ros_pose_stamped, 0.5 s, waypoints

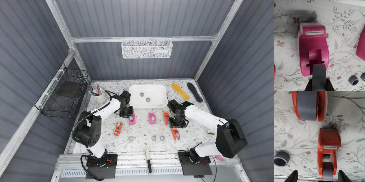R 185 -203 81, -9 1 -100, 8 -100 -2, 56. L 278 117 92, 1 -33 -94, 3 -94 33, 18. Camera -121 66 886, 63 0 -77, -2 -100 -1
right_pose: {position: {x: 0.1852, y: -0.2034, z: 0.0810}, orientation: {x: -0.998, y: -0.038, z: 0.045, w: 0.008}}
right_gripper: {position: 0.0559}
left_pose: {position: {x: 0.2779, y: 0.1174, z: 0.0918}, orientation: {x: 0.986, y: 0.015, z: 0.002, w: 0.167}}
left_gripper: {position: 0.0184}

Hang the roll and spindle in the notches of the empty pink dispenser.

right_pose: {position: {x: 0.1778, y: -0.2066, z: 0.0780}, orientation: {x: -0.997, y: -0.038, z: 0.065, w: 0.000}}
right_gripper: {position: 0.0565}
left_gripper: {position: 0.0000}
